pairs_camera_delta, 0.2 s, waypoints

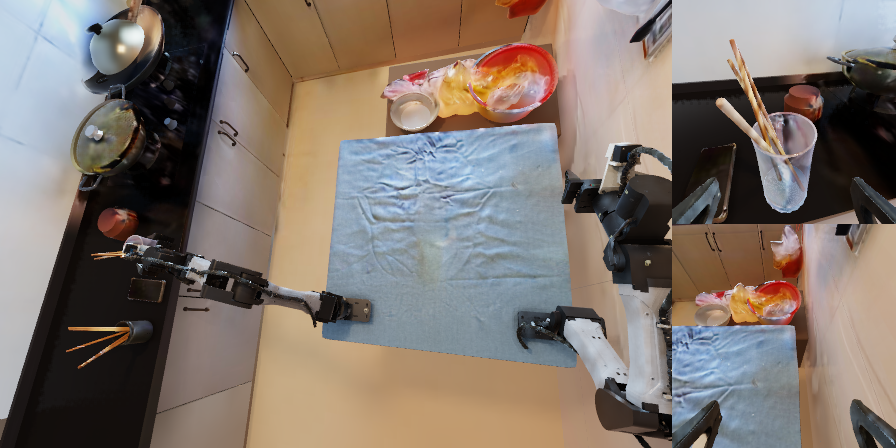R 547 -106 675, 22 -69 69, 95 0 -31, 92. L -633 91 1064, -87 -16 47, 27 -94 18, 93. Camera 1060, -29 -26 -92

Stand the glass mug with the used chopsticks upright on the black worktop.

R: position x=+0 y=+0 z=+0 grip=+1 | L: position x=+14 y=+7 z=+17 rotation rx=-1.3 ry=+5.1 rz=-1.0 grip=+1
